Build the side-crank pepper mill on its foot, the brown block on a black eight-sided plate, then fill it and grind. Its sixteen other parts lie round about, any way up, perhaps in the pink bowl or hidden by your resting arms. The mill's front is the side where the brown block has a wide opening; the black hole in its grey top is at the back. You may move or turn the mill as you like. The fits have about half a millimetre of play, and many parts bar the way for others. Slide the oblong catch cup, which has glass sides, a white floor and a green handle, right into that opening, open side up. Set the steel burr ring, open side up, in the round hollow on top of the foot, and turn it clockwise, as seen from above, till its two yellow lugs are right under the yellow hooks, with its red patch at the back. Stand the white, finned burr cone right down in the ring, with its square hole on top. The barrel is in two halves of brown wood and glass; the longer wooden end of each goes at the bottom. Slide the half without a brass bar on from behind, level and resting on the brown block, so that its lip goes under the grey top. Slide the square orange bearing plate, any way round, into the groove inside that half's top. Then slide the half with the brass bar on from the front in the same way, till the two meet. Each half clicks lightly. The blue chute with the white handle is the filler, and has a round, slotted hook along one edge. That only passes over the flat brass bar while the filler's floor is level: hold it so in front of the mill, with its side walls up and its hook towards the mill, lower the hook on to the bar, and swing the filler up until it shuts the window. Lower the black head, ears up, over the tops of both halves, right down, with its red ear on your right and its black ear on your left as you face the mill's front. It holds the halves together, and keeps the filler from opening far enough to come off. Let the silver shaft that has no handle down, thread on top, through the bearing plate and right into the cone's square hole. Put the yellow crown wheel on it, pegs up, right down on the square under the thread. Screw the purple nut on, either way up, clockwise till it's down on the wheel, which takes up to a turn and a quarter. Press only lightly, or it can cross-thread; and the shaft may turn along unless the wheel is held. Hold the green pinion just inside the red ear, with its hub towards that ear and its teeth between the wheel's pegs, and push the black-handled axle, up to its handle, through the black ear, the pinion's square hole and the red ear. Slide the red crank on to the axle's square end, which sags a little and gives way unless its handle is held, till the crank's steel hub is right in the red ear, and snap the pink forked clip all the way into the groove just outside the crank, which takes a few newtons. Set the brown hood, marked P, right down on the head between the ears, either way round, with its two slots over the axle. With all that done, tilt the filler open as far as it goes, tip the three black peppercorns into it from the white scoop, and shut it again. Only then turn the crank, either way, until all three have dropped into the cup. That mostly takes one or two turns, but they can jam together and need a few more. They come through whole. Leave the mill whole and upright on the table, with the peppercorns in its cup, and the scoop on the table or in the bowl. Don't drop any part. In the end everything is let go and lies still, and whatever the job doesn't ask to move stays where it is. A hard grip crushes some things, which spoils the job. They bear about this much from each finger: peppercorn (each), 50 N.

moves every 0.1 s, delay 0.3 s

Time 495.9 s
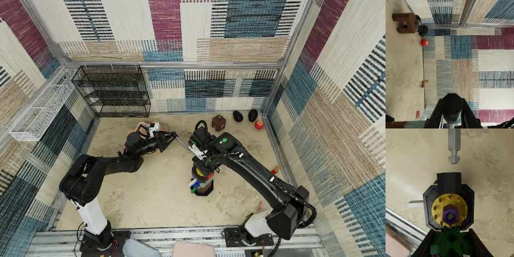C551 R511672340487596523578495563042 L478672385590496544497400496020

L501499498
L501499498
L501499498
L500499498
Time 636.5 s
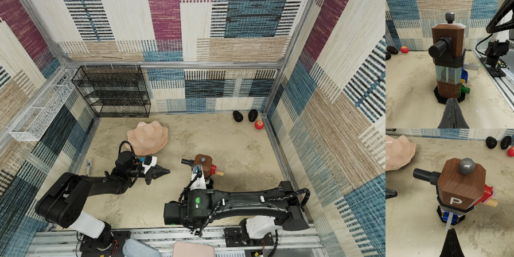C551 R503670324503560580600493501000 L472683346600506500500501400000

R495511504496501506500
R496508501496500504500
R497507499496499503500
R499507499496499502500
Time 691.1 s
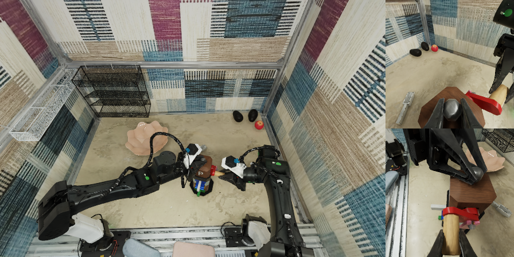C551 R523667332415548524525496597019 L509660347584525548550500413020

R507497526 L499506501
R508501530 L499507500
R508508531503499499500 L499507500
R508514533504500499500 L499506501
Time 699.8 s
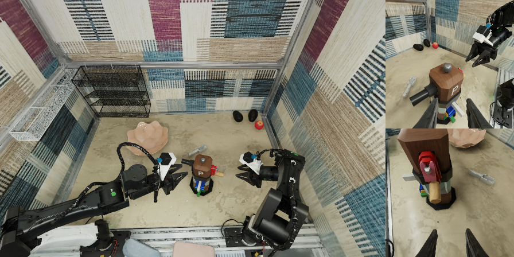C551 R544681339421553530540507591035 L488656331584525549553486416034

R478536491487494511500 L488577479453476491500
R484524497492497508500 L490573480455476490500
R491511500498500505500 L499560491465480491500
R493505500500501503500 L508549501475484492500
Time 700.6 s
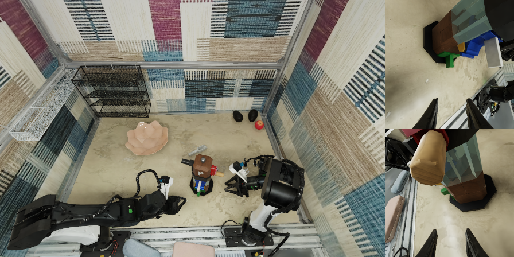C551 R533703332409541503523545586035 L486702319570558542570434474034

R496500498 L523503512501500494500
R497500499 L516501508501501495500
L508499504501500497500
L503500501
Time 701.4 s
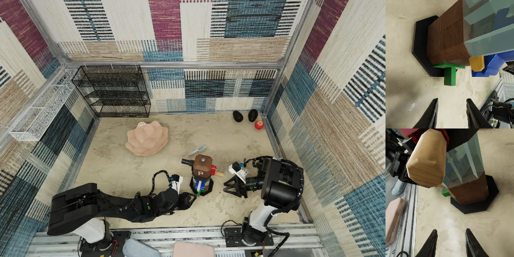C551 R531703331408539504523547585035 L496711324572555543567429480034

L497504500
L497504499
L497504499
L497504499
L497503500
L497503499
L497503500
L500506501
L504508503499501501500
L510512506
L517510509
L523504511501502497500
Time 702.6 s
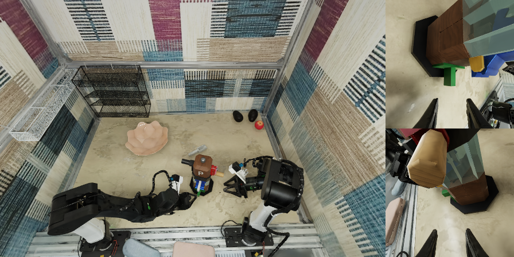C551 R531703331408539504523546586035 L496712324571556542568429480034

L526498511502503495500
L523494509502503495500
L518496508502502496500
L512496509502500497500
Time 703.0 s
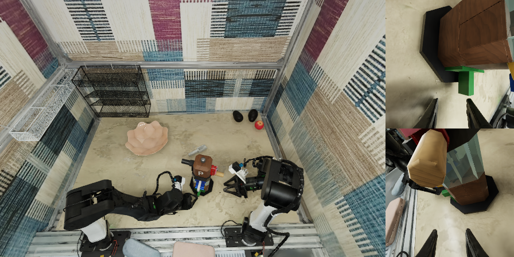C551 R531703331408539504523546586035 L499719327569560541570431482034

L508496508502499498500
L504496505
L504496503
L504496503
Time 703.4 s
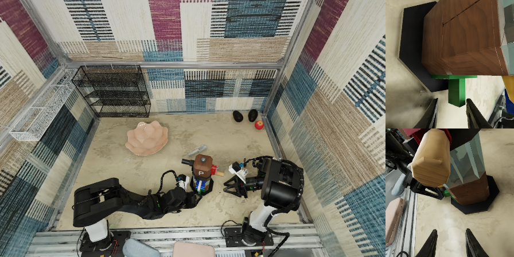C551 R531703331408539504523546586035 L503719328571558540568429480034

L504496503
L504496503
L503497502
L502498501
hold
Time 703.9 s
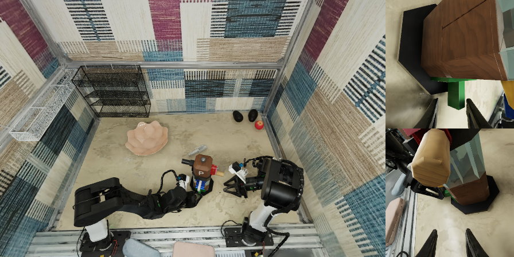C551 R531703331408539504523546586035 L503719328571557541568429480034

hold
L500499500500501500482
L500499500500501500482
L500499497500501500490
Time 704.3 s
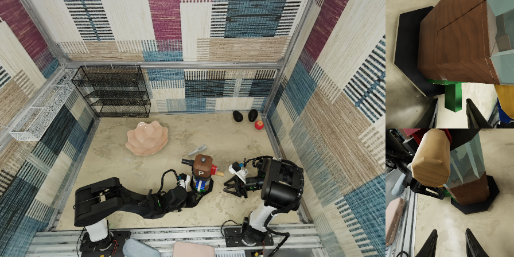C551 R531703331408539504523546586035 L504718328571557541568429480034

L499500493
L498500487
L495500483
L493500478500500500506
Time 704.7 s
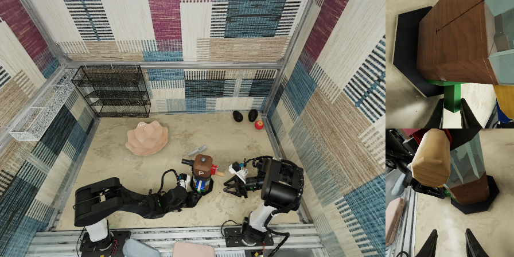C551 R531703331408539504523546586035 L504718328572557541568429480020

L492499474
L491499472
L491499472497500499500
L492499477497500499500
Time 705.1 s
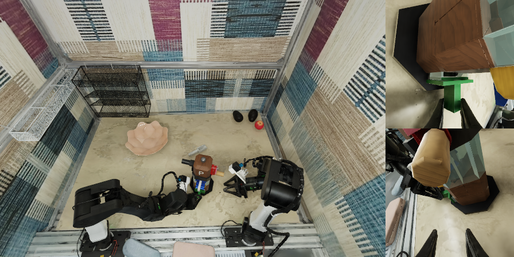C551 R531703331408539504523546586035 L503718325571556543568430478020

L493498482497500498500
L495498488497500498500
L495498491497500499500
L496498493
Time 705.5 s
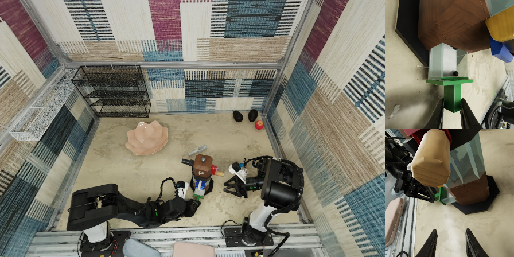C551 R531703331408539504523546586035 L502718319571556543568430478019

L496498493
L496498493
L496498493
L496498495
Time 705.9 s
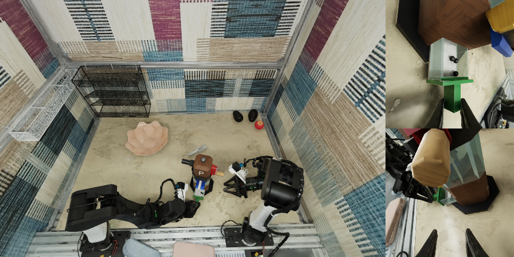C551 R531703331408539504523546586035 L501718319571556542568430478019

L498498498
hold
hold
hold
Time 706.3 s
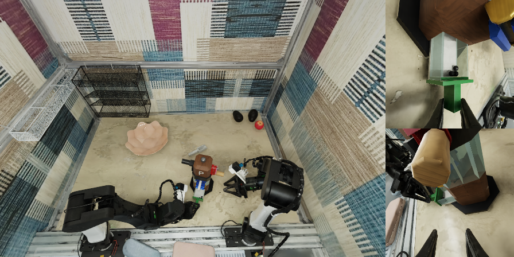C551 R531703331408539504523546586035 L501718317571557541568430479019

hold
L500500505
L500500509499500501500
L502500514
L504500519499500502500
L506499522
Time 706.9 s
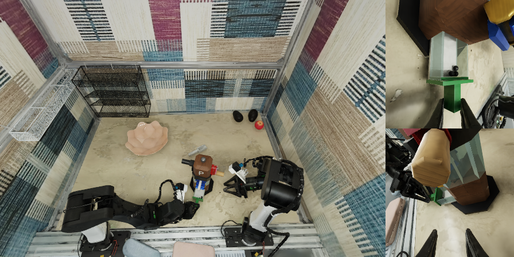C551 R531703331408539504523546586035 L501718317572557541568429480019

L507499526
L508500527
L508501528503499501500
L508501526503500501500
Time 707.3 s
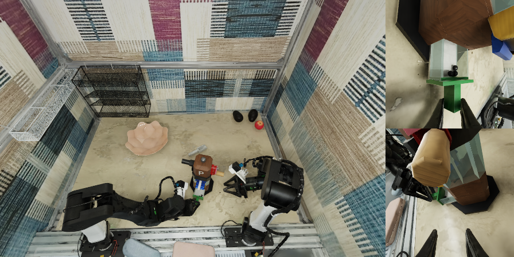C551 R531703331408539504523546586035 L501717319572559538568429481020

L507502522503500502500
L506502517503500502500
L505502513503500501500
L504502510503500501500
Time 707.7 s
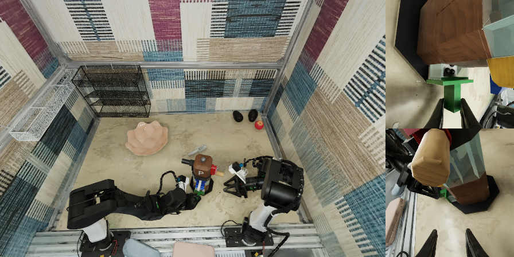C551 R531703331408539504523546586035 L503717325571559538568429482019

L504502509503500501500
L504502509503500501500
L504502509503500501500
L504501507
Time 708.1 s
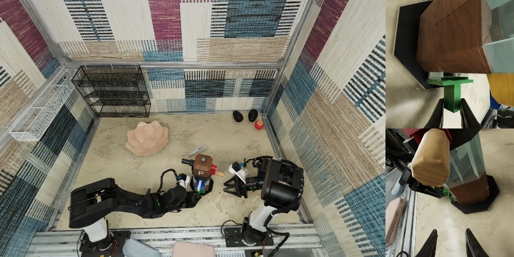C551 R531703331408539504523546586035 L503717327571559538568429482019

L503501504
L502500501
L502500501
L502499501
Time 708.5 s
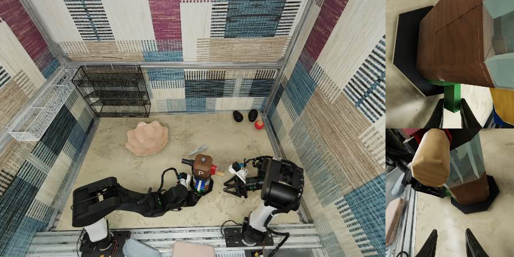C551 R531703331408539504523546586035 L504717329570559539569430481019

L502499501
L502499501
L501499501
L501499501
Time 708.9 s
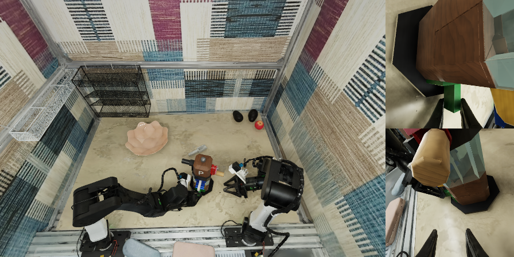C551 R531703331408539504523546586035 L504718329571559539569430480019

hold
hold
hold
hold
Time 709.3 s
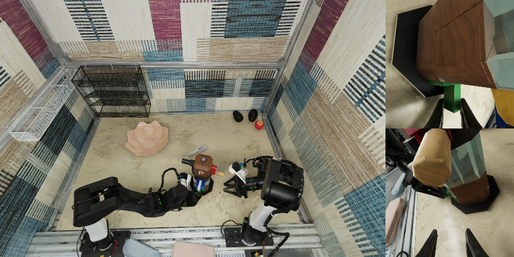C551 R531703331408539504523546586035 L504718329571559539569430480019

hold
L501498501500500499515
L501498501500500499515
L499498497500501500510
L496500492
L491499489498502502500
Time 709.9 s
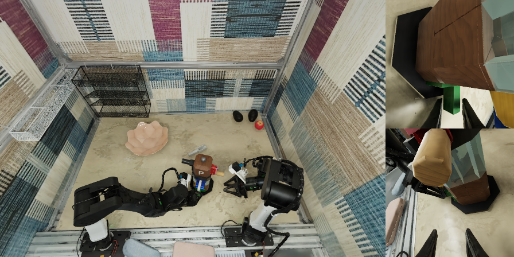C551 R531703331408539504523546586035 L504717329571558540569430480029

L486495488498502502500
L480491485498502502500
L474488481498502502500
L476491481498502503500
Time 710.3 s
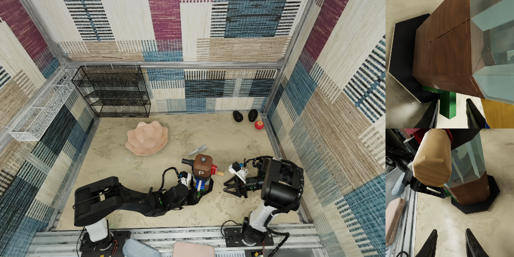C551 R531703331408539504523546586035 L505716330571557542568430480034

L479496482497502504500
L484504485497502504500
L486509487496502505500
L488511487496502505500
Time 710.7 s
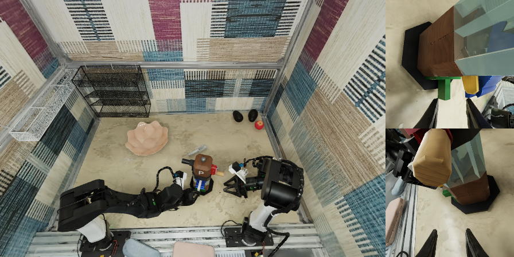C551 R531703331408539504523546586035 L500710329572555543567429479034

L490509488496503504500
L491507488497503503500
L492506488497503503500
L494505489497502502500
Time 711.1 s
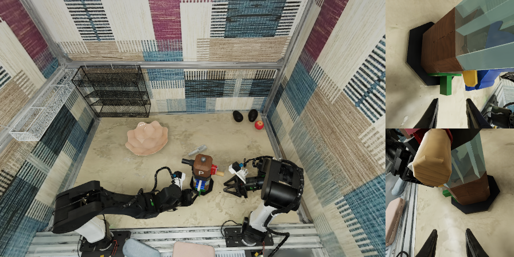C551 R531703331408539504523546586035 L499710328571556543568430480034

L497503492497502501500
L498503496
L499502498
hold
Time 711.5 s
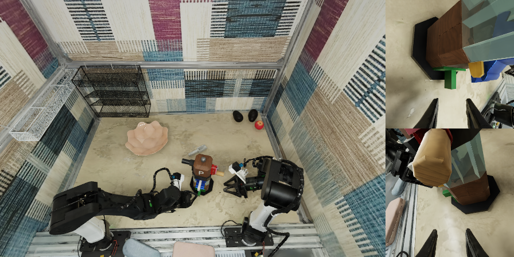C551 R531703331408539504523546586035 L497711326570558542569431480034

hold
hold
L500499502
hold
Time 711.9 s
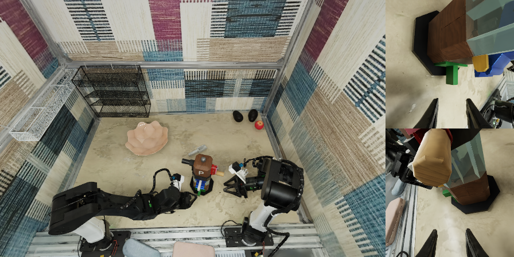C551 R531703331408539504523546586035 L497712325570559539570431480034

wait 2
R505497502 L494495500
R511494504 L487491499
R521487507 L475484495
R528482510 L465480492
R526483507 L467484491
R519485502498498502500 L472491491500500504500
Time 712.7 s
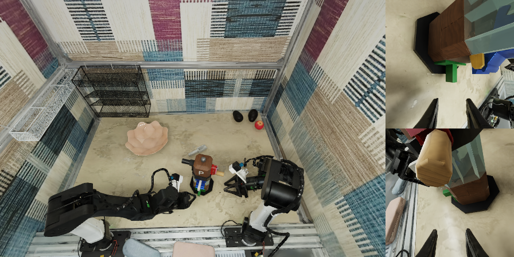C551 R534701332409540504524545586035 L493708324571558540568429480034

R509490496497498503500 L483503494499501506500
R504494495497498503500 L488511496499501507500
R502497496497499502500 L493513498499501506500
R502498498497499502500 L496510499500501504500
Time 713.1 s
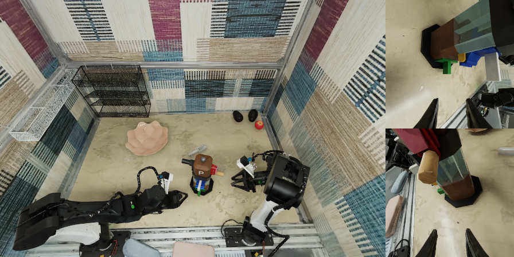C551 R541698336409541505525543587035 L486700322573554541565427480034

R502499499 L497507500500501503500
R502499500 L498505500
R502499500 L499505500
L499504500
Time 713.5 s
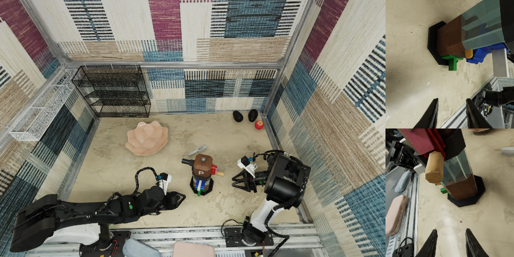C551 R541697335409540503523545586035 L484702321572557540568429481034

L500503500
L500503500
hold
hold
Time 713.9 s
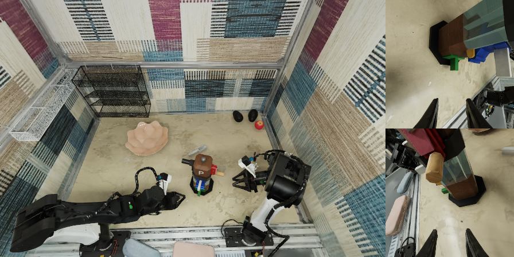C551 R541696335408539503522546586035 L484702322571558540568430480034

hold
hold
hold
hold
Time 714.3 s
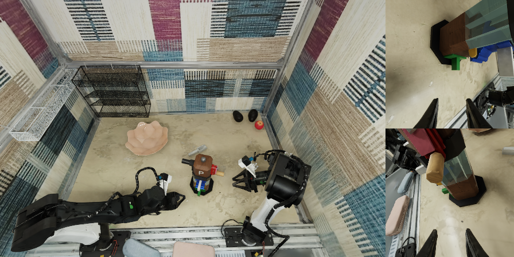C551 R541696334408539503522547586035 L484703322571559539569430480034

hold
hold
hold
hold
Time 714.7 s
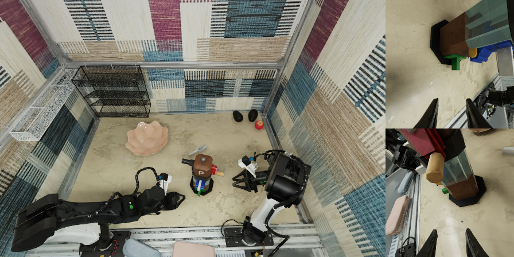C551 R541696335408539503522547586035 L484703322571559539569430480034

hold
hold
hold
hold
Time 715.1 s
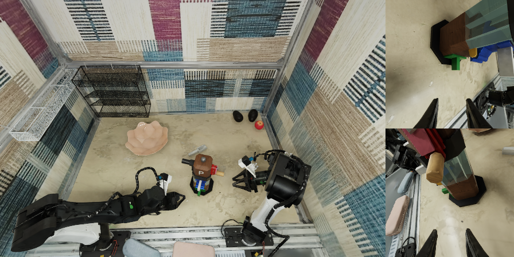C551 R541696335408539503522547586035 L483703322571559539569430480034

done
